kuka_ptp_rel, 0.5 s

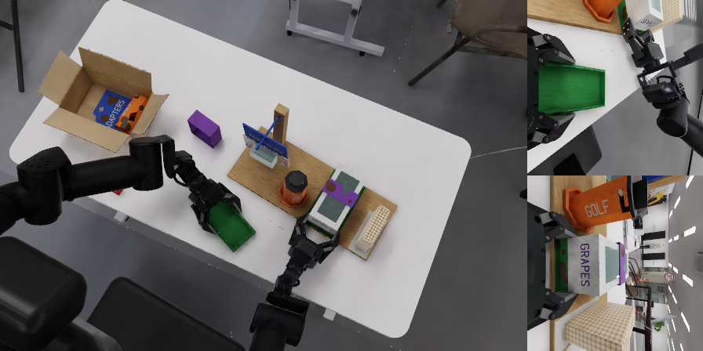R joints -7 -27 33 -60 -37 -24 -15, 518 -310 25, 96 -5 -26, -5 -100 0, 81. L joints -45 9 -73 -44 8 -8 -57, 400 -82 15, -24 -69 -69, -95 33 0, 81. Camera 188 -314 1340, 27 15 -95, 49 -87 0

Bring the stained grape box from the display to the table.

R: PTP_REL {A1 8.74, A2 -7.66, A3 -0.24, A4 -16.69, A5 -1.10, A6 3.06, A7 -5.88}
R: GRIP(40.7)
L: PTP_REL {A1 0.00, A2 0.00, A3 -0.04, A4 -0.48, A5 -0.11, A6 0.69, A7 -0.06}
L: GRIP(102.5)
